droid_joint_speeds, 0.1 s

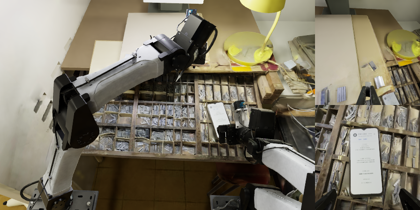R joints -4 64 16 0 -9 -11, 276 -282 59, 67 12 -74, 17 -99 0, 94. L joints -50 123 123 -36 -28 -28, 439 -111 296, 82 -25 -52, -21 -97 12, 8. Camera -104 -12 736, 58 1 -82, 3 -100 1

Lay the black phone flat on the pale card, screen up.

[-0.03, 0.16, -0.11, 0.26, -0.03, -0.02, 0.00, 0.00, 0.07, 0.02, 0.05, 0.00, 0.00, 0.94]
